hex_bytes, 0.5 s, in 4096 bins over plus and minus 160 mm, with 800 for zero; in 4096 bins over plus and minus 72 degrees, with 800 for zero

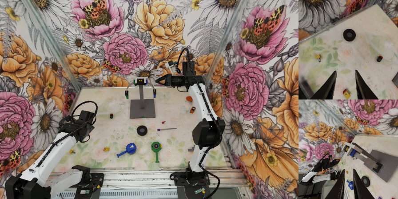R 53 525 577, -91 30 29, 41 74 53, 20. L -399 735 372, -43 80 43, 58 -12 80, 43. Camera 887, 0 77 64, 100 0 0

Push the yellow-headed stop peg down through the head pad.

800800800800800800C9B9773CFA378A768C68789B
